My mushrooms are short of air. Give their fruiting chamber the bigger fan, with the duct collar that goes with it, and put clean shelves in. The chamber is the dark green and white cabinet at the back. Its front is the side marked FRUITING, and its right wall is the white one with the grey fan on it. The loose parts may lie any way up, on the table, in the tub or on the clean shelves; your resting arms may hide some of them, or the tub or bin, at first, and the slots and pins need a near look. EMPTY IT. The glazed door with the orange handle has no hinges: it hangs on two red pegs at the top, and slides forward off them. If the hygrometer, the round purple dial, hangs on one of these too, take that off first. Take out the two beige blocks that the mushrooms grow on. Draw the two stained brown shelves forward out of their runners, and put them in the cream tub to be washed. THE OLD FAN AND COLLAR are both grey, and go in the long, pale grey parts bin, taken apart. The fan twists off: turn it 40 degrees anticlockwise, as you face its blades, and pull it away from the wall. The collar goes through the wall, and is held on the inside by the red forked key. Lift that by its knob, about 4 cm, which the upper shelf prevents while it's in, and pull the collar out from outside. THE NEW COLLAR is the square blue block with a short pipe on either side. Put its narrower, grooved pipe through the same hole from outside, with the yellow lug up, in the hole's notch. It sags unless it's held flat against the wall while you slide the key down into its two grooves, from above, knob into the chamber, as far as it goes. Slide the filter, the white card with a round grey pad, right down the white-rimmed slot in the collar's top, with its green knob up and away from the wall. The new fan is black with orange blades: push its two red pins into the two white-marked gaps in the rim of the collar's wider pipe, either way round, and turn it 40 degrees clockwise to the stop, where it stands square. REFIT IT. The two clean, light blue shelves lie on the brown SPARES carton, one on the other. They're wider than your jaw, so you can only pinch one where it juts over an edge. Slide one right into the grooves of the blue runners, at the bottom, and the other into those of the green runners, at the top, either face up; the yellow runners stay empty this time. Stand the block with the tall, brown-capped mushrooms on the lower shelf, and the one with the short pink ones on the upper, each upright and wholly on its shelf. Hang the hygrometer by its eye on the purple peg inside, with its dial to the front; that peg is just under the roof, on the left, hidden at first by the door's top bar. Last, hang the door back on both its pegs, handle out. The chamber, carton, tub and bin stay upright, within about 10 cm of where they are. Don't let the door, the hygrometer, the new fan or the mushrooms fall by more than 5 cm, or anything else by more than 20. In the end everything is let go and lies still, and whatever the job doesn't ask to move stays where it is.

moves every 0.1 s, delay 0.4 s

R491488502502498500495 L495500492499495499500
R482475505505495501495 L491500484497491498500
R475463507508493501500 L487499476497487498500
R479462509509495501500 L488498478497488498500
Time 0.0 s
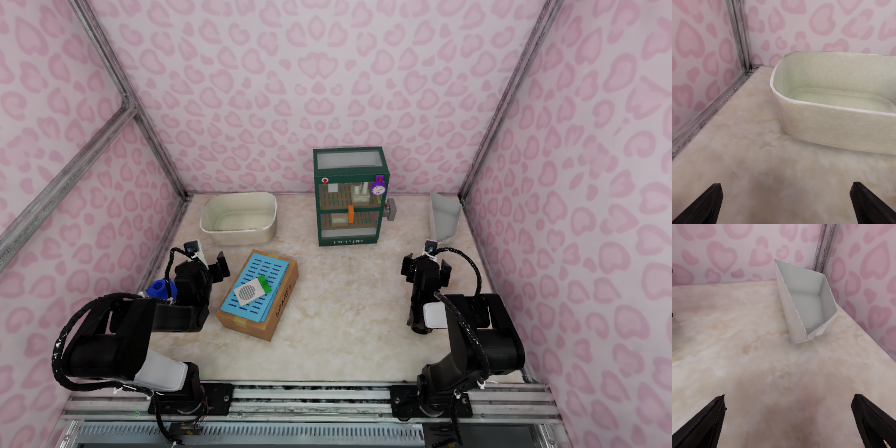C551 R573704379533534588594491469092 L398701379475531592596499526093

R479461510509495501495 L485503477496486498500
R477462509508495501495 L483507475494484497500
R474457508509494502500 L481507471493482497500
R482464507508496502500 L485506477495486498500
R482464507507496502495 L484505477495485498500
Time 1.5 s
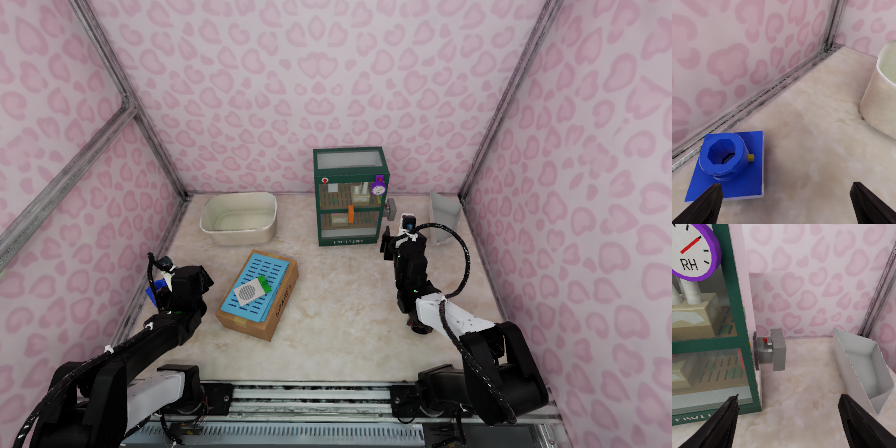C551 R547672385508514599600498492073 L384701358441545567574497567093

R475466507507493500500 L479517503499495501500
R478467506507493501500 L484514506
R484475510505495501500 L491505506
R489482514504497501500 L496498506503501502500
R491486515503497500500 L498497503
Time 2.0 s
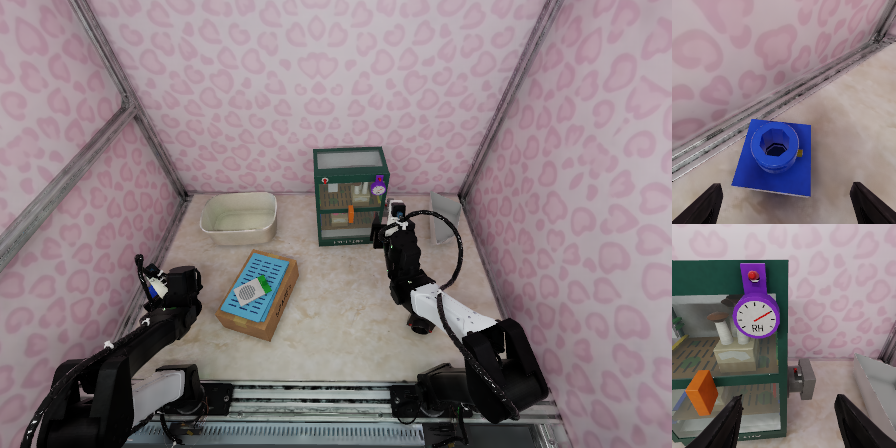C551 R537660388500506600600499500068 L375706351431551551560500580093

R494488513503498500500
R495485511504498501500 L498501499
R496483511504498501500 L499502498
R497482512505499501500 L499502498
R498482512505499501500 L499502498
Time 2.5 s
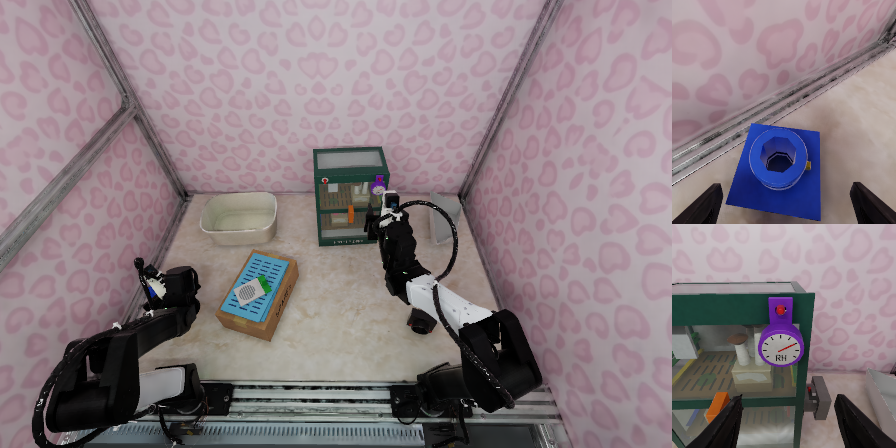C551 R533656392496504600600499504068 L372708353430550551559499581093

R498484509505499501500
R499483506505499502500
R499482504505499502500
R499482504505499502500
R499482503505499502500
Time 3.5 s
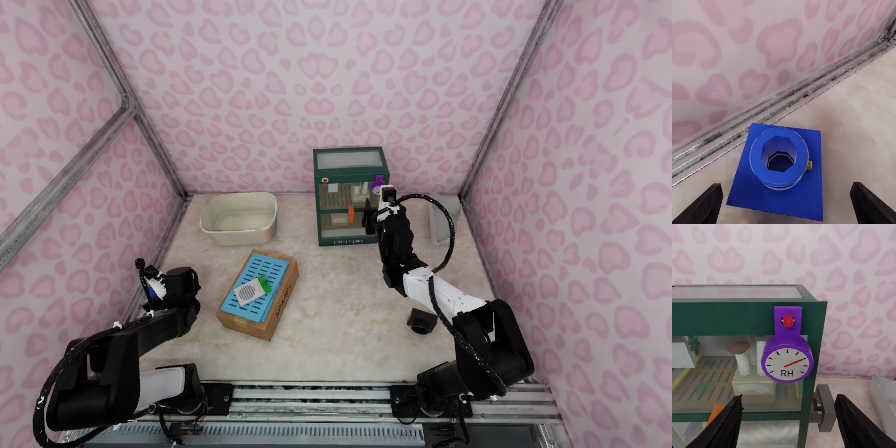C551 R532655396495503600600499505068 L372709353430550551559500580093

hold
hold
hold
R500500506500502500500 L493506503500504500500
R501499512 L487512506500508500500
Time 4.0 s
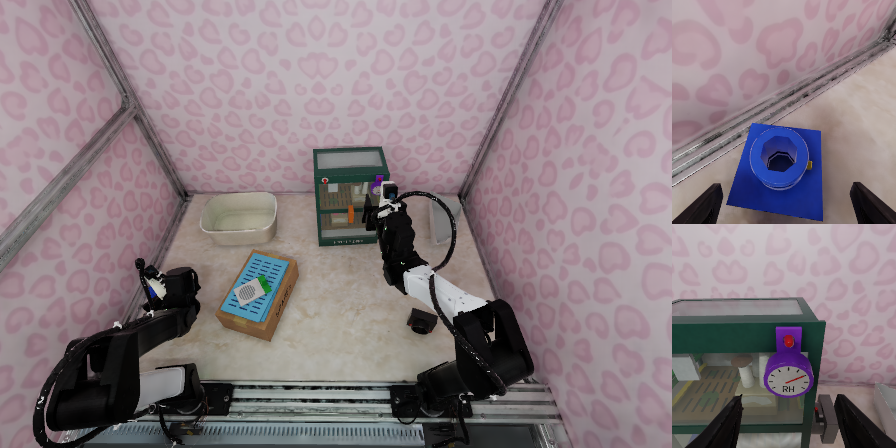C551 R531652397494500600600500506068 L372709353430550551559500580093

R500499517500504500500 L484517510501513501500
R502498518500504500500 L488515519503518501500
R501498515501503500500 L493507523505516501500
R502498512 L498498525506513502500
R503498507 L502490523507510502500
R503498503 L503488518507507502500
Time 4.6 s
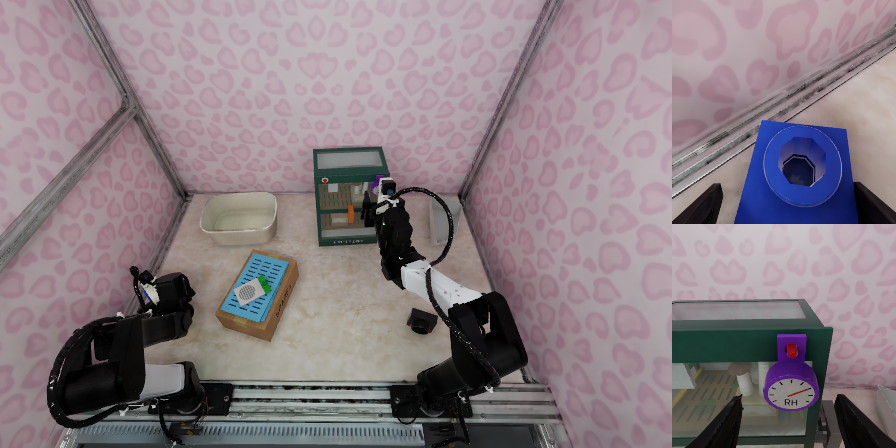C551 R530652401494500600600500506068 L366715351431552550561503580093

R503498501 L502489513506505501500
R503499500 L502492511504504500500
R503499500500502500460 L503494509503504500500
R503499500500502500460 L502495509503504500500
R502499500500502500460 L502495508503503500500
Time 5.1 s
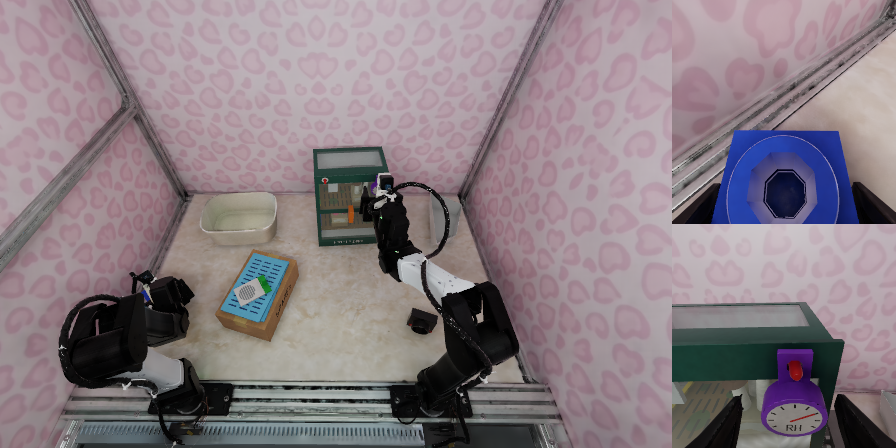C551 R530652405495499600600500505068 L364718354436551557568503574093

R502499500500501500460 L501495506502502500500
R501499500500501500460 L500497504
R500500500500500500460 L500497503
L499497502501500500460
L499498501501500500460
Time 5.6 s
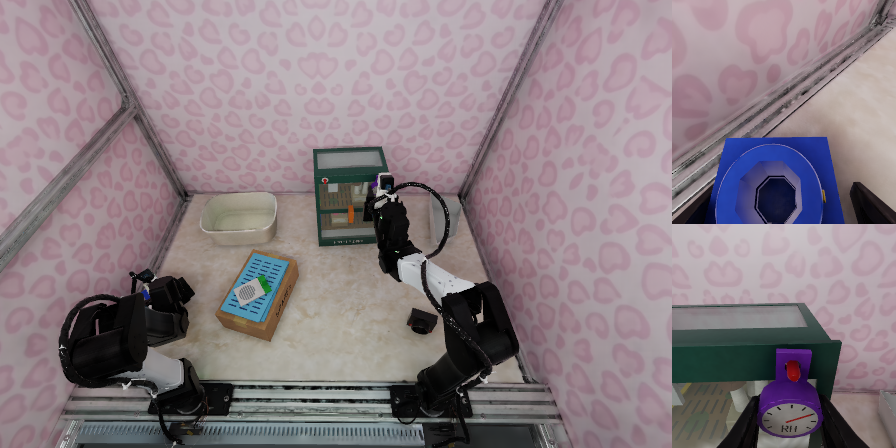C551 R531651405496499600600500504041 L365717356437550560570501572093

L500499501501500500460
L499498500500499500460
L499498500500499500460
L499498500
hold
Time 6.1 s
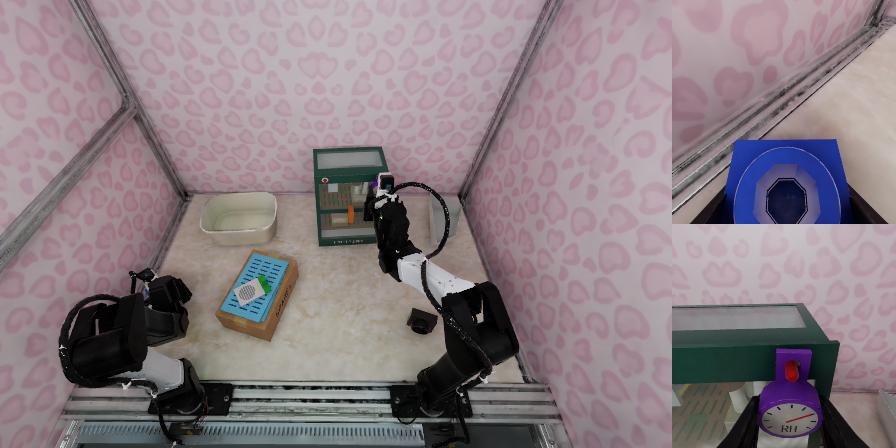C551 R531651405497499600600500503041 L365717357438550561571500571074

hold
hold
R499497491
R499495483
R499495483
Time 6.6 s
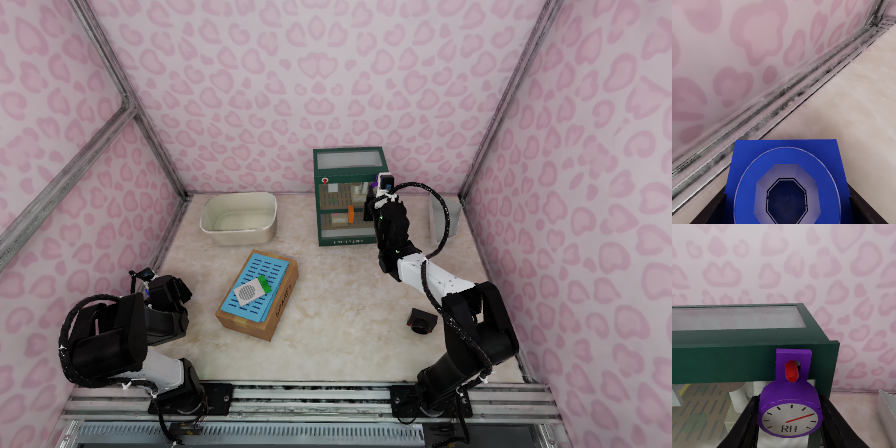C551 R531651405497499600600500503041 L365717357438550561571501571074

R501496480 L499492501
R502496482 L499486501502500501490
R502496482 L499482501
R502497484 L500486500
R501497485 L500492499
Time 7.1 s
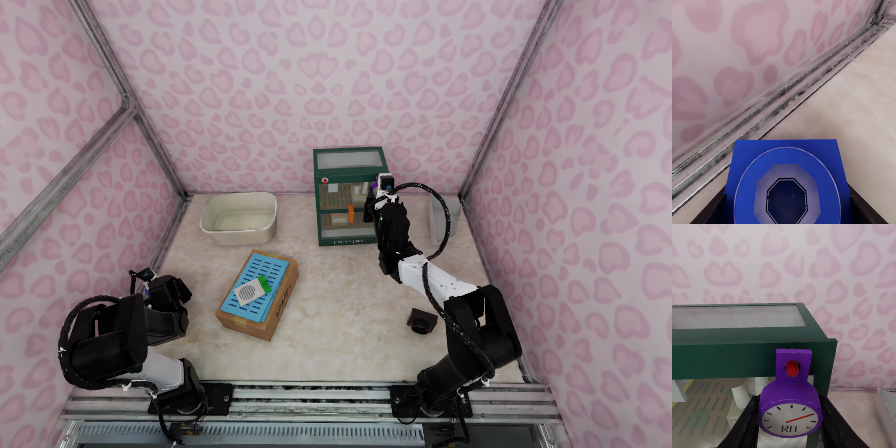C551 R531651403497500600600500503041 L365717357438551560570501571074

R500500485 L500495498
R499504485 L500495499
R499506485 L500493500
R499506486 L499492500498500500490
R499506488 L499495500
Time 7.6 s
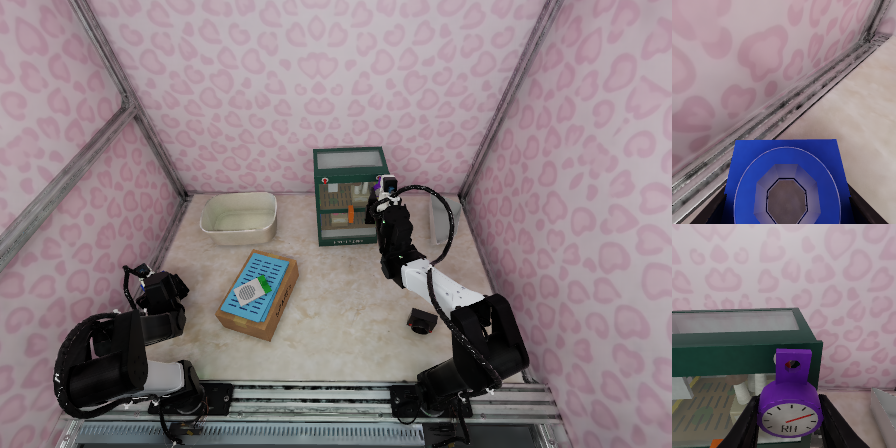C551 R532648400498498600600500502041 L365710357438548562570499571074

R498507490 L499497500
R498508492497499499490
R498509492497499499490
R498509492497499499490
R498508492497499499490 L499498501
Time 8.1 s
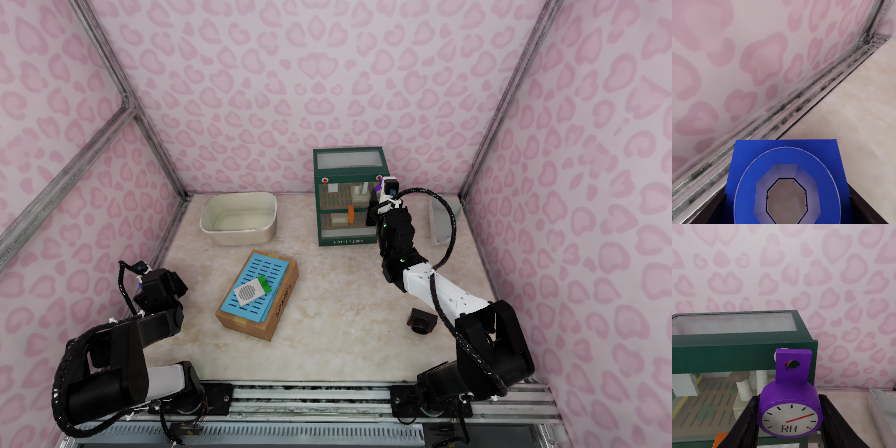C551 R532647397498497600600501502041 L365708357438549561570500571074

R498507494 L499498501
R499506497 L499498501
R500506499 L499498501
R500504500 L499498501
hold
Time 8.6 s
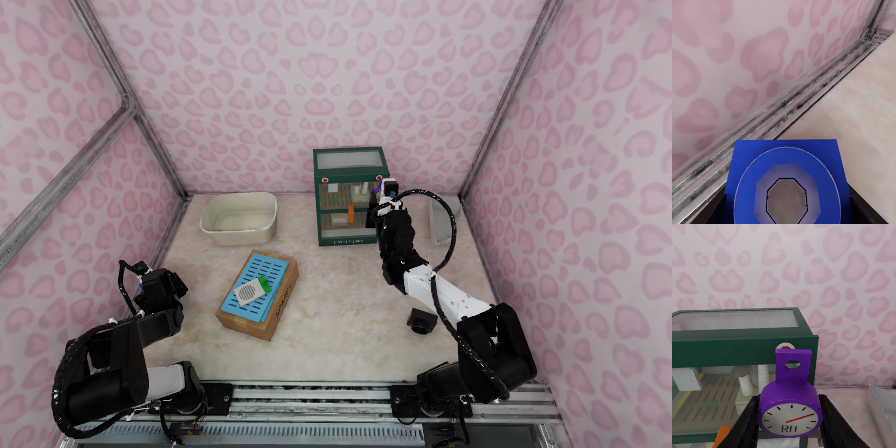C551 R532648396497498600600500503041 L365708357438550561570501571074

hold
hold
hold
R513500498 L510490494498500498490
R526502495 L520481488495500495490
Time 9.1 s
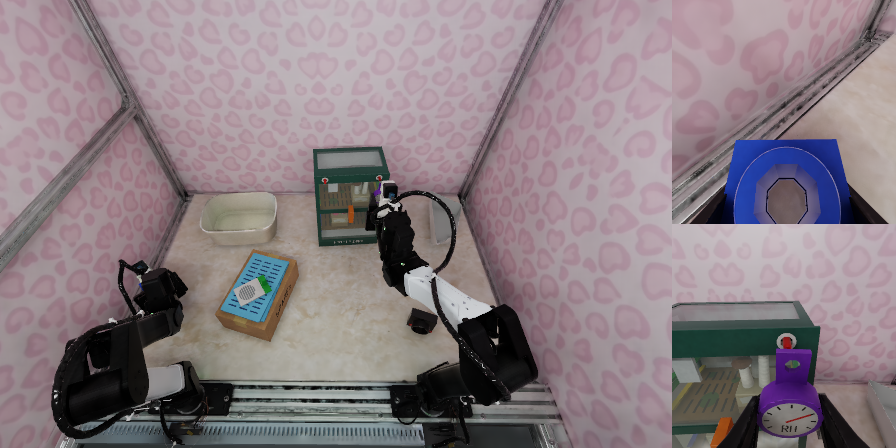C551 R532650395497500600600500503041 L365708357438550561570501571074

R536504493 L528474482493501493490
R528501495 L524487483492500493490
R522502495501496500490 L526503475485499490490
R521504494500495500490 L530512470480499488490
R527506492500495500490 L535503468481499488490
R519502495501496500490 L524500473486498491490
R517502494501495500490 L525506471483497491490
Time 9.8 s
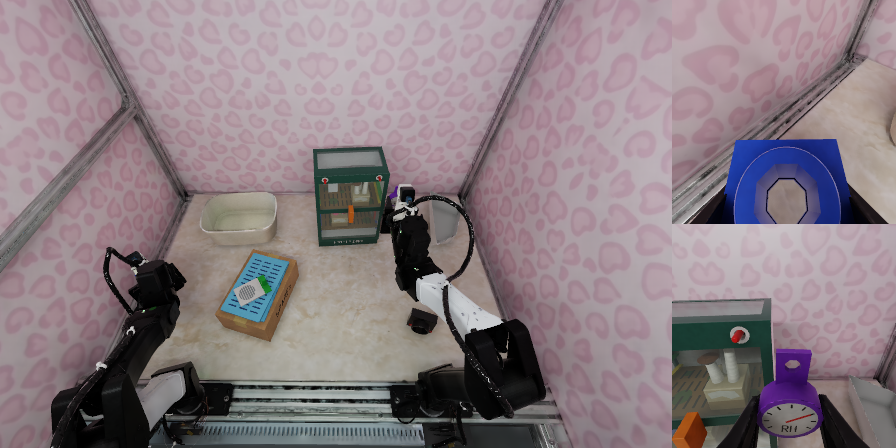C551 R543650393501500600600500499041 L370693355440548564572498570074

R520503494501494500490 L530513468479497490490
R527504492501495500490 L537511467477497489490
R529502492501495500490 L539508466479497489490
R525501492501494500490 L536508463479495490490
R524503492501493500490 L535509460478495491490
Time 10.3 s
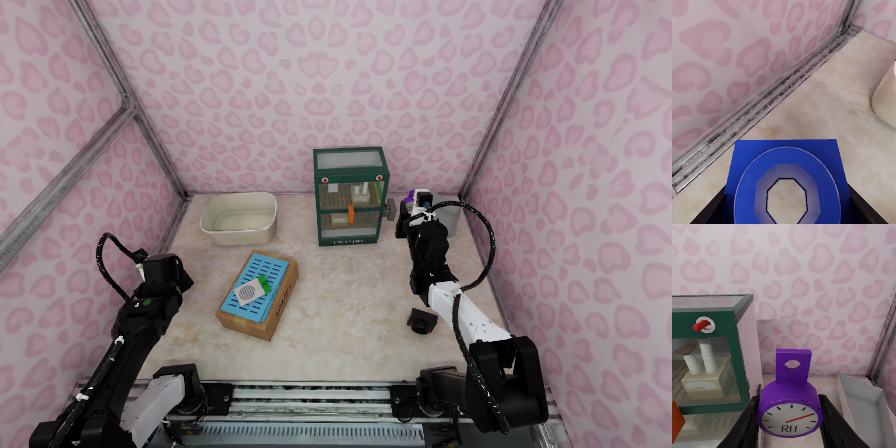C551 R553653390499501600600500501041 L381689350447562558573499568074

R515503494501493500490 L522510464481494494490
R503502496501494500490 L522510464481493495490
R494498499502494500490 L526509463481494495490
R494496499502495500490 L535507463480496493490
R496495500502497500490 L523507467483495495490
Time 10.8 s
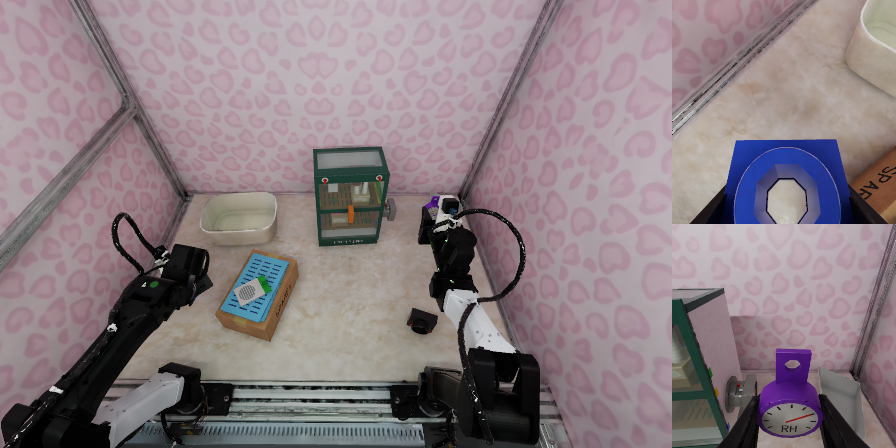C551 R568655386500501600600500500041 L400686344460577549577499564074

R497495500502497500490 L521509465482494495490
R498496500 L524509463480495496490
R500496500 L533508462479497495490
R500497500 L522508467481496497490
L520509466481495497490
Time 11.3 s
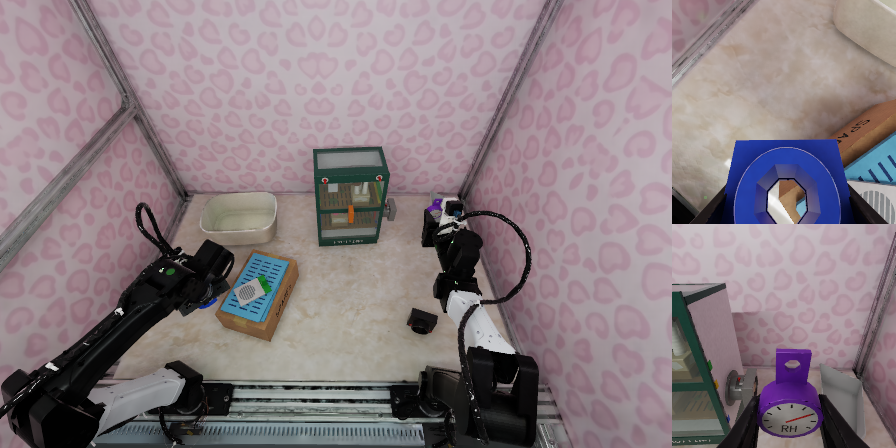C551 R568656386496502600600500504041 L413684339467586540576498565074

R502500500 L522510464480495497490
R502500500 L531509462478497496490
R502501500 L520509467481497499490
L519510467480496499490
L521511465480496499490
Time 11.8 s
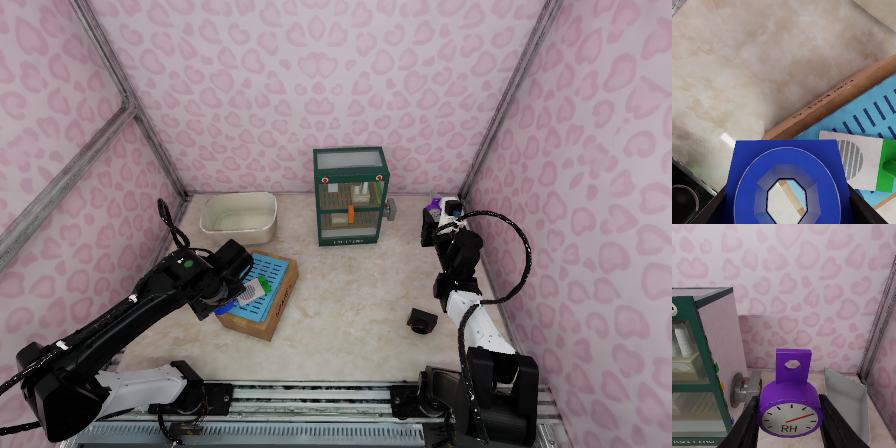C551 R567654386493500600600500507041 L426684334477592531576497565074

L528511464478497498490
L519510467481498500490
L518510468481497499490
L521511469481497498490
L530512469480499497490
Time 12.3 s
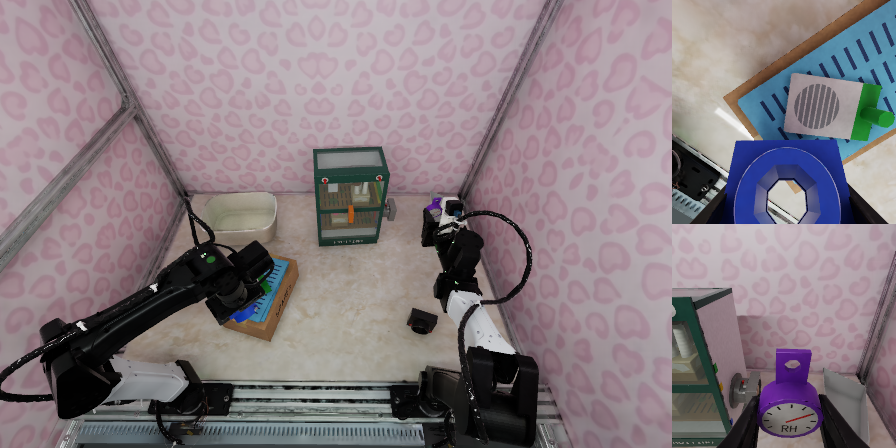C551 R567654386494500600600500506041 L441684329488597520576496565074

L523512472482499499490
L524513472482498499490
L526513471481498498490
L532515469480499497490
L521514472482499499490
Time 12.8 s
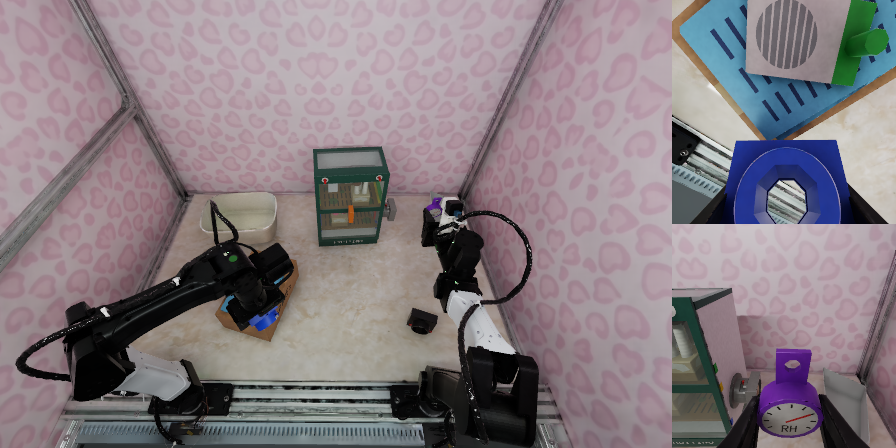C551 R567654386494500600600500506041 L455686324499600508577496564074

L521515472482498499490
L524515472482498499490
L532517471480499498490
L522515473482499500490
L522517474482499499490
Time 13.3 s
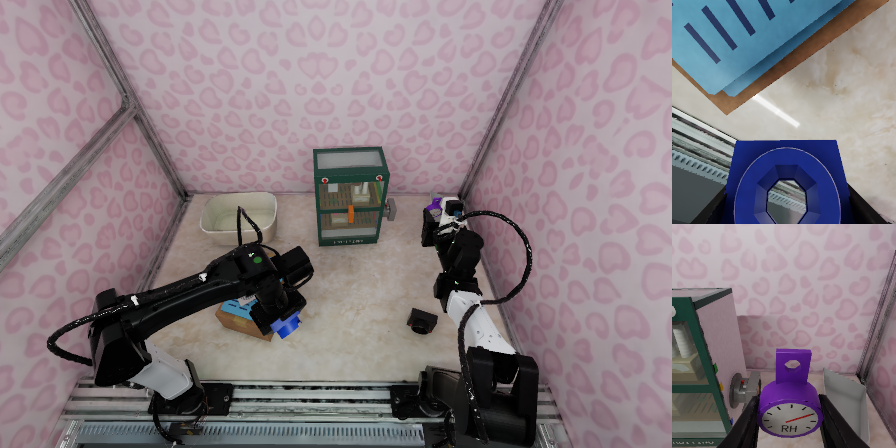C551 R567654386494500600600500506041 L469689321509600497577495564074

L523518474482499498490
L530522472480500497490
L521519474482500500490
L521521476482500500490
L523523477483500499490
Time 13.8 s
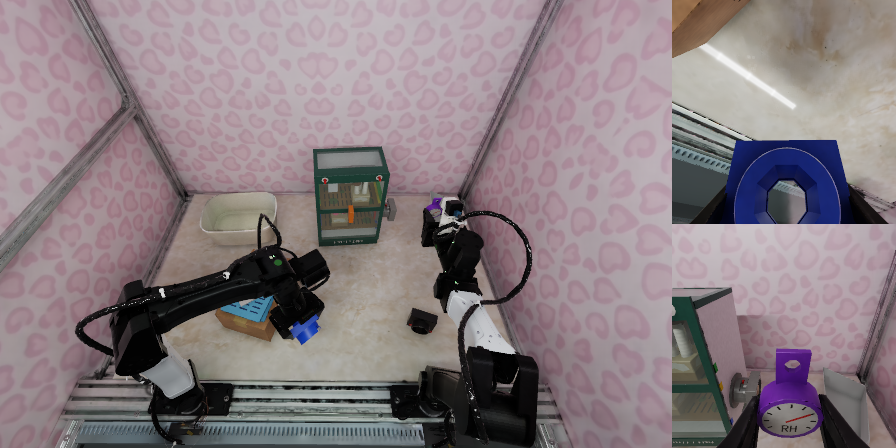C551 R567654386494500600600500506041 L481693318518598488577494564074

L528528476481500498490
L518524476483500500490
L517523477483500500490
L516521478484500500490
L516523478484500500490
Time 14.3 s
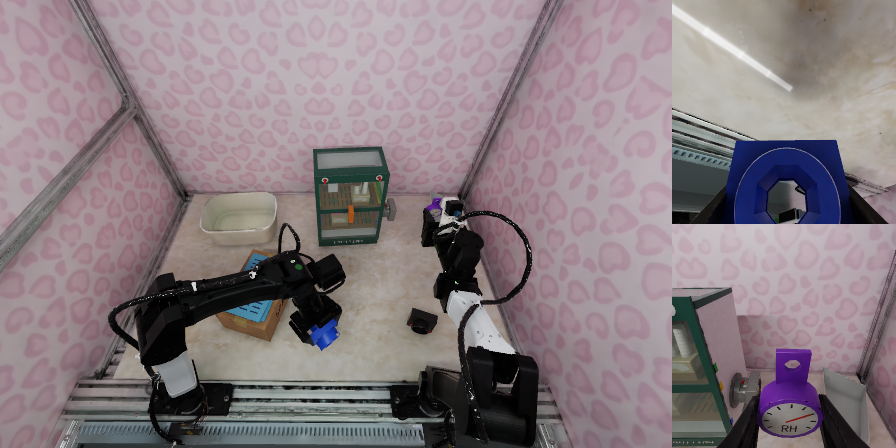C551 R567654386494500600600500506041 L494700316525594478577494563074

L513524477484500501490
L508519477485500502490
L501518478486500503490
L495517478486500505490
L492518478487500506490
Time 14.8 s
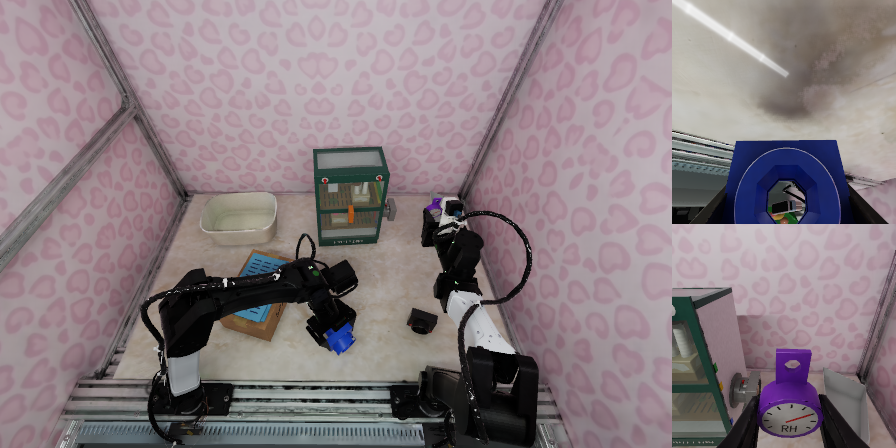C551 R567654386494500600600500506041 L504708316532591471577493563074

L488520477486499507490
L486521477486499508490
L484520476486499508490
L484519476487500508490
L485518477487500508490
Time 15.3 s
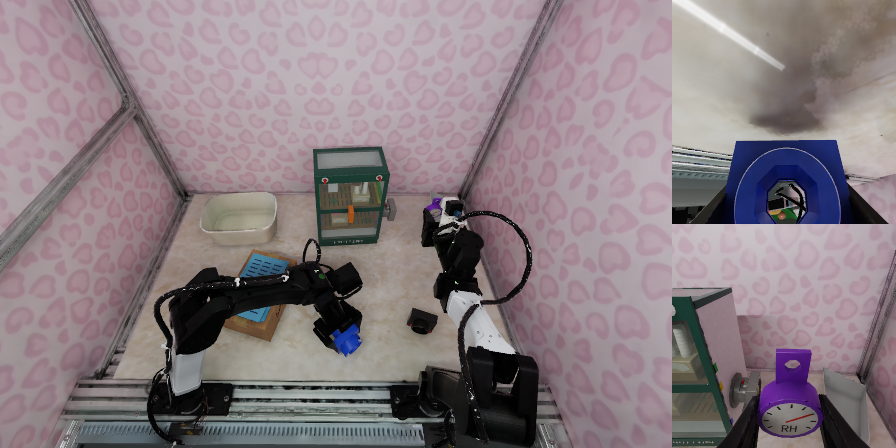C551 R567654386494500600600500506041 L508711316535589470577491563074

L486517478488500507490
L486517479488500507490
L485517477487500507490
L484516477487500508490
L483516477487500508519
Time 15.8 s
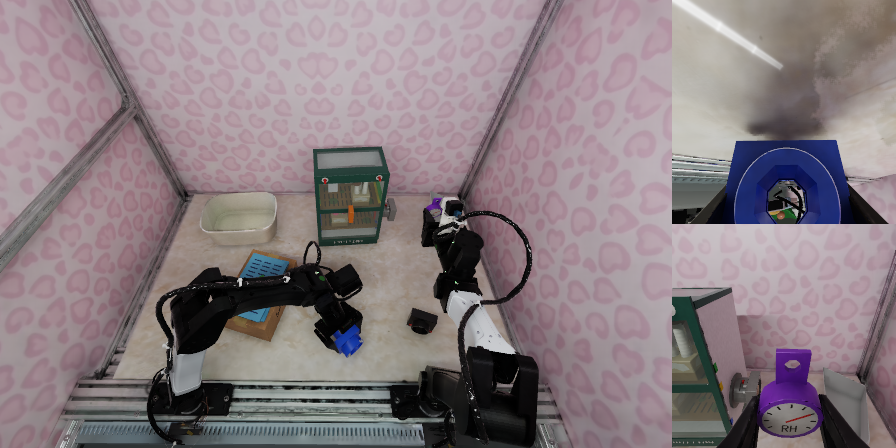C551 R567654386494500600600500506041 L509713316537588470577490563074

L483515477487500508519
L483515477487500508517
L484514479488500509500
L486512484491500508500
L488509488494500507500
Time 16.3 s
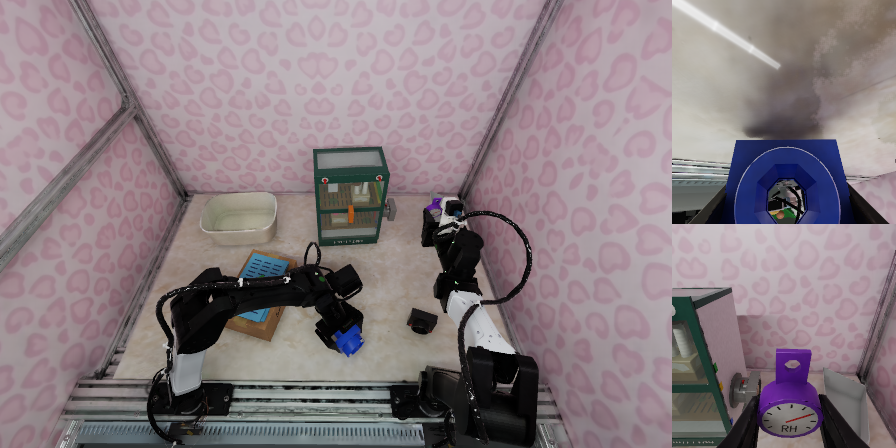C551 R567654386494500600600500506041 L510713316538587470577488563083

L490505492496499505500
L495501496498499503500
L497500499
hold
hold
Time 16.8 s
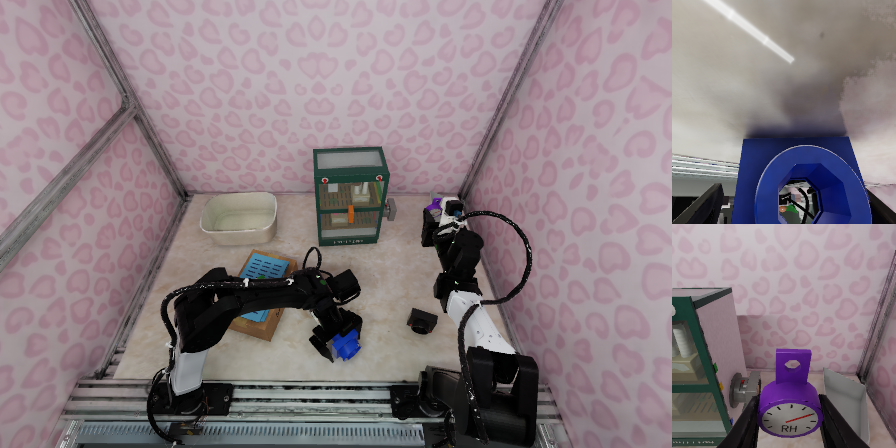C551 R567654386494500600600500506041 L507717312534586462577499564091

hold
hold
hold
hold
hold
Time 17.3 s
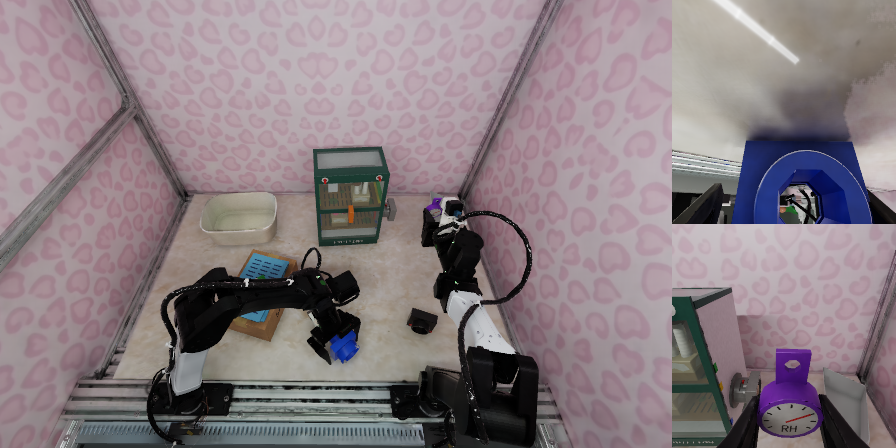C551 R567654386494500600600500506041 L505717311532586460576502565091

L503493507
L505487513501499499500
L504472515503500497500
L502461517504500495500
L494453519505500496500
L489445520506501497500
L493454523512503501500
L496470523518506506500
L498483525522507510494
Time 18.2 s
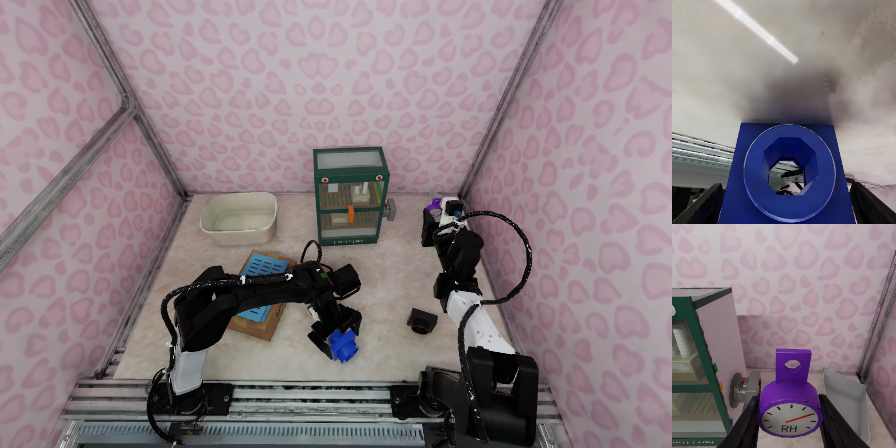C551 R567654386494500600600500506041 L505712314531586461575502566091

L497490529525507512494
L498494531526507513492
L498495534528506513495
L498492537529506513494
L499490538529506512500
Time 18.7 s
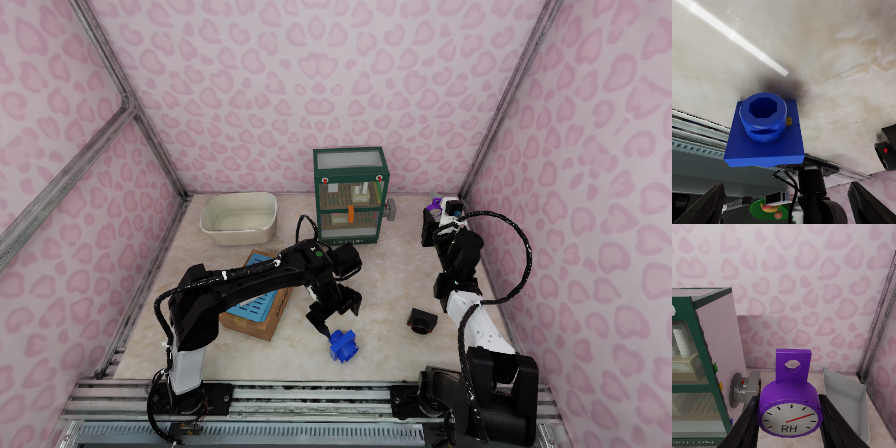C551 R567654386494500600600500506041 L505698322528592473577495564088

L500489539530506512494
L500489539530506512495
L501488540530506513493
L501486540531506513500
L503484542531506512494
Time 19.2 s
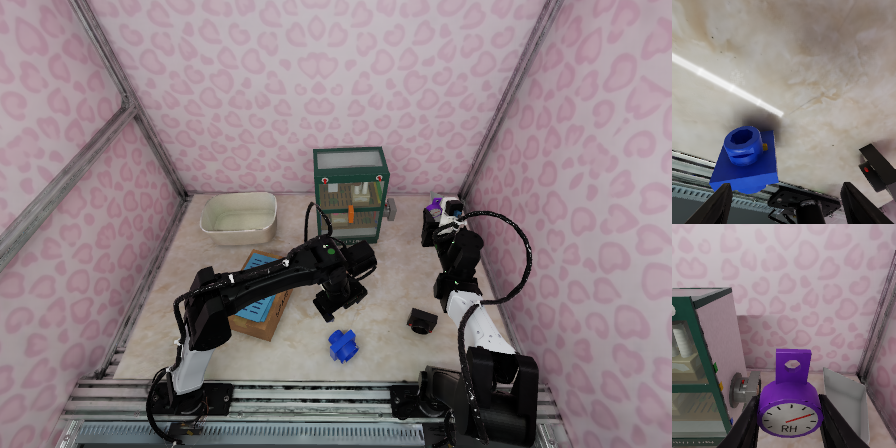C551 R567654386494500600600500506041 L506695332514599500582488556078

L504483543532506511500
L505481544533505511494
L505479543533505511500
L506480543533506511494
L505481542533506512500
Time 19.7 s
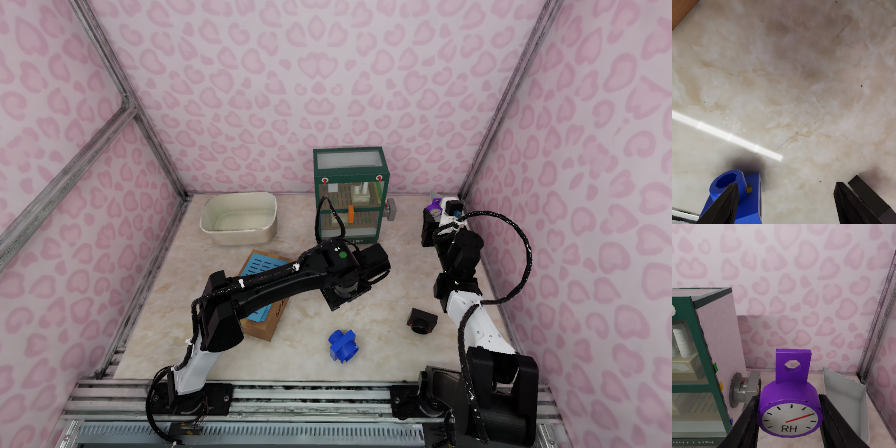C551 R567654386494500600600500506041 L507692342502596529587484546068

L506480543533506512494
L506481542533505513500
L503472544534504511494
L501462546536502509500
L501459545536502508494
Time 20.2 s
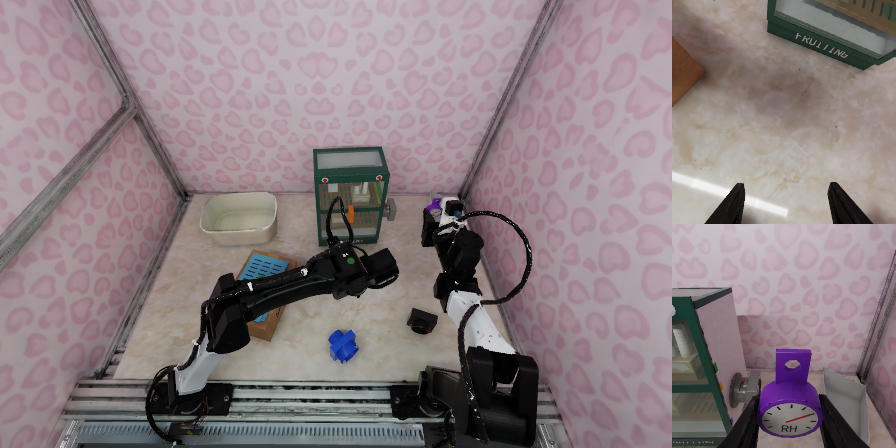C551 R567654386494500600600500506041 L507689354494582557592483535060

L504454543537502507500
L504450542537502506495
L503444542537501505500
L505448542537501505500
L507453540536501505500
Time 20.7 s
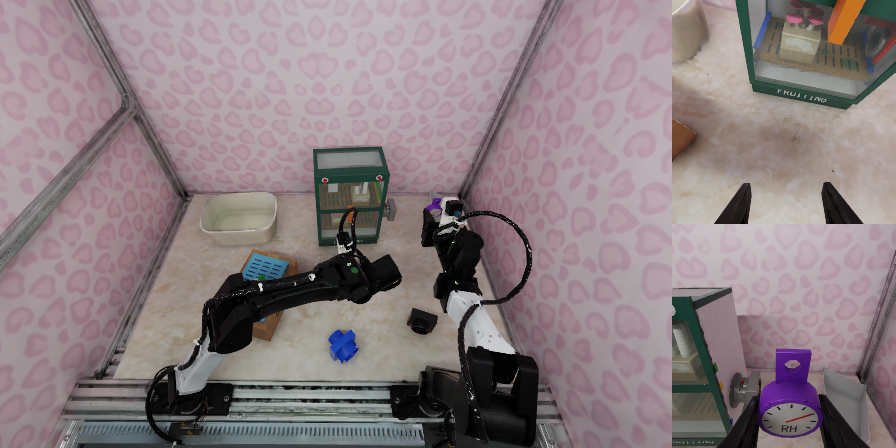C551 R567654386494500600600500506041 L509688365489560579597489522051

L508452538536501504500
L508447536536501503500
L504452528530499500500
L499463526523498500500
L495470524517496499500
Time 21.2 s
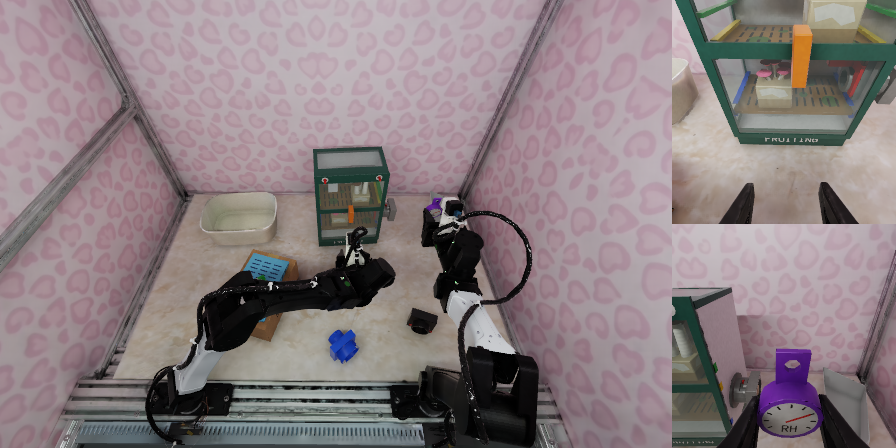C551 R567654386494500600600500506041 L511688377492531595600499509047

L493471521513496497500
L495472518510497495500
L497473515509498494500
L499475514508498493500
L499477514508498494500
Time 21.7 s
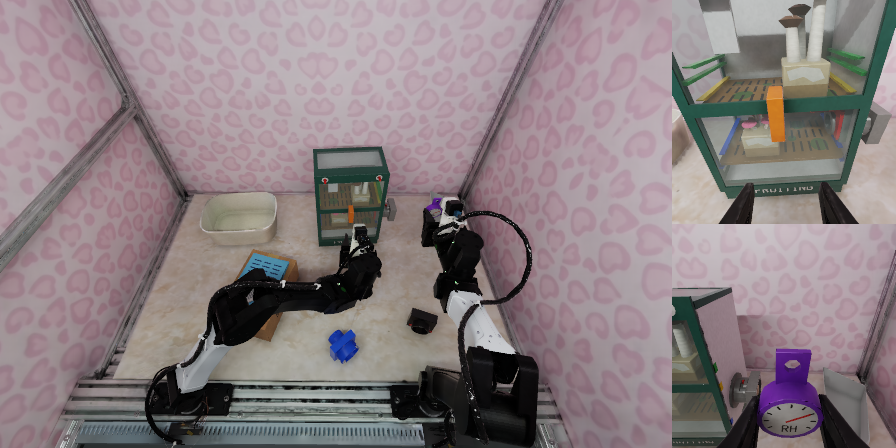C551 R567654386494500600600500506041 L514682386495509600600504505047

L499480514507499494500
L498481512507499494500
L498480509506499494500
L499480507506498494500
L499480506506498493500
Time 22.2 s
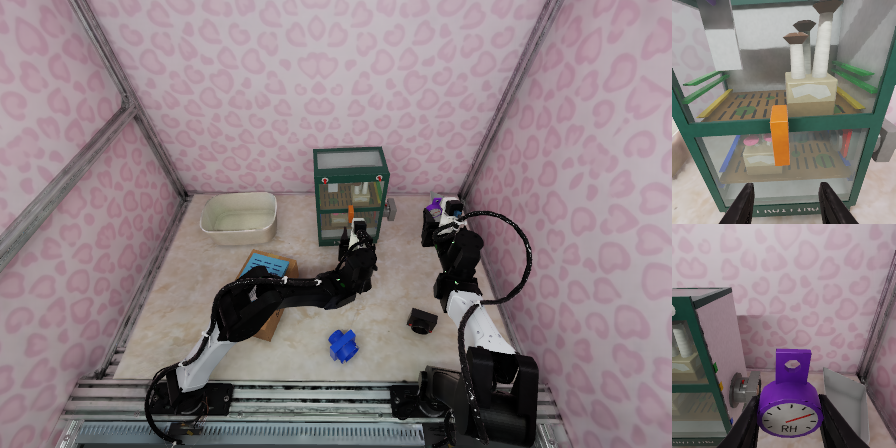C551 R567654386494500600600500506041 L514679390494504600600504506047

L499480505506498493500
L498482505506498494500
L497483504505498494500
L497487503504498495500
L498492501502499497500
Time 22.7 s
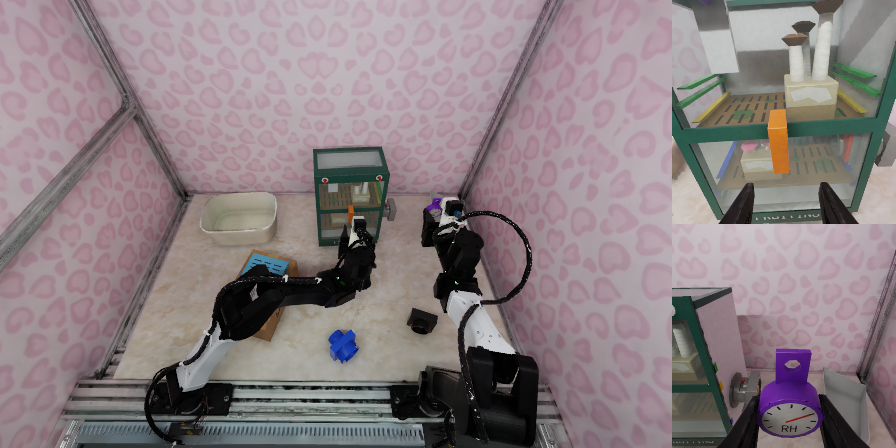C551 R567654386494500600600500506041 L514679392495503600600504505047

L499496500
hold
hold
hold
hold
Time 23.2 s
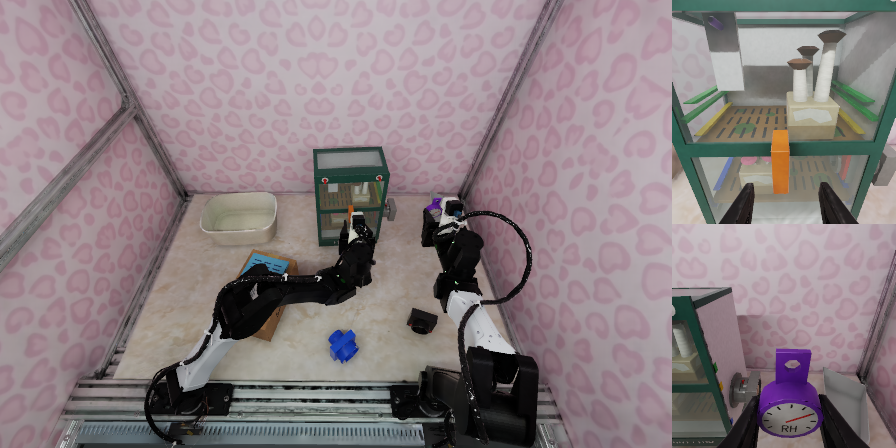C551 R567654386494500600600500506041 L514675393494499600600499506047

L498502507
L496503515499499502500
L495503522
L495504525499499503500
L499506520498501503500
L503506515498503503500
L506506508498504503500
L506506503498504503500
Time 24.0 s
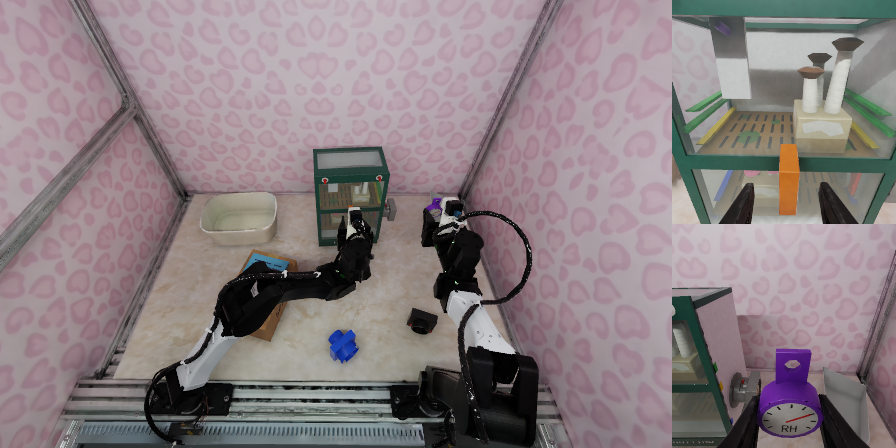C551 R567654386494500600600500506041 L511673398490498600600497510047

L506506501498503502500
L505506501498503502500
L505506501499502502460
L505505501499502502460
L504505501499502502475
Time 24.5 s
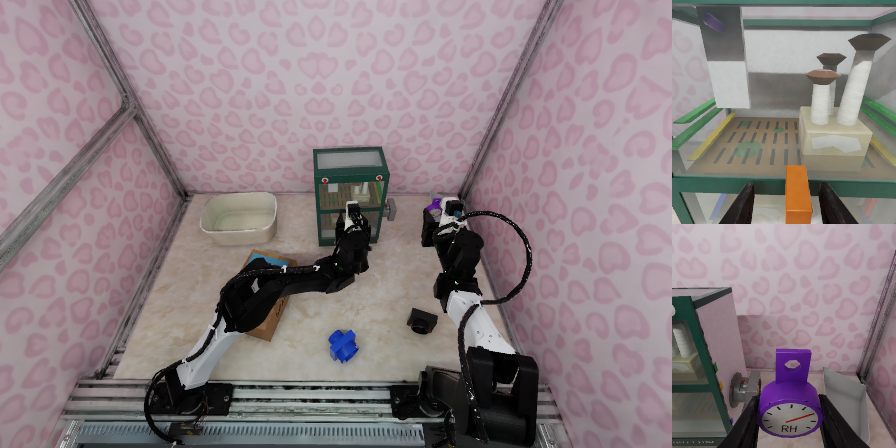C551 R567654386494500600600500506041 L510673402490498599599498510047

L500504500499500501487
L500504500499500501487
L500504500499500501487
L501498490500500500490
L502491481
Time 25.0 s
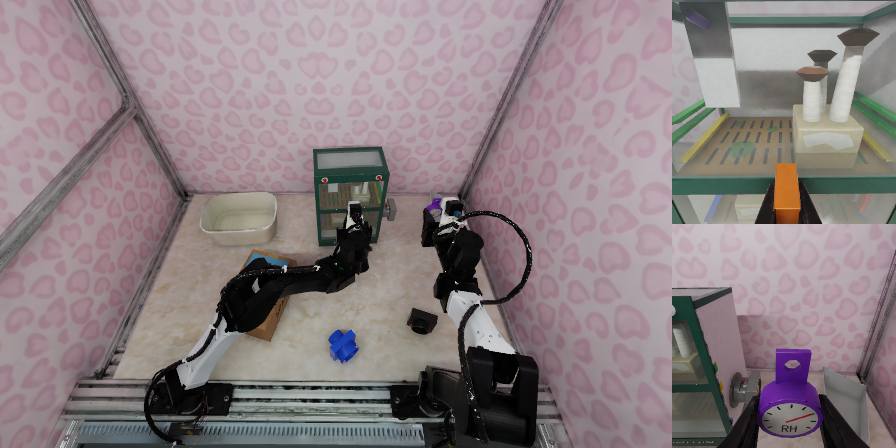C551 R567654386494500600600500506041 L512674403492499600600499508014

L502493477
L501494476
L501495476
L500495480
L500496481
L501497480499500500490
L501498478
L501498478
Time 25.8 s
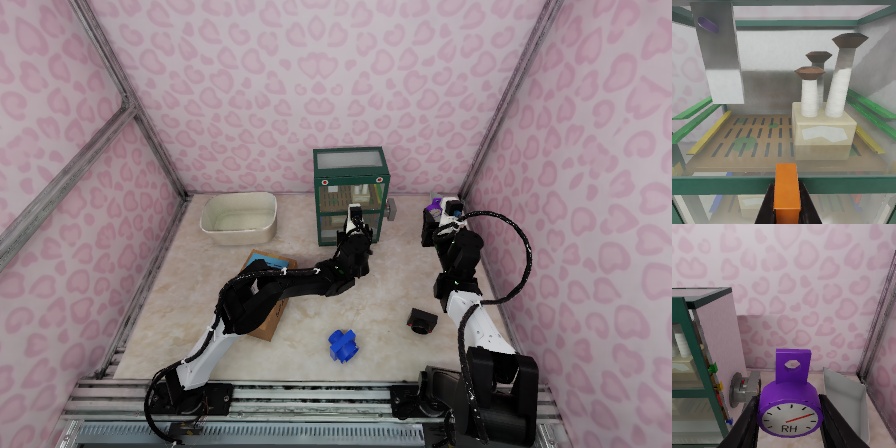C551 R567654386494500600600500506041 L512673399493499600600499507014

L500497482499500501490
L498485489
L497475494504499494490
L496473494504498493490
L496473495504498492490
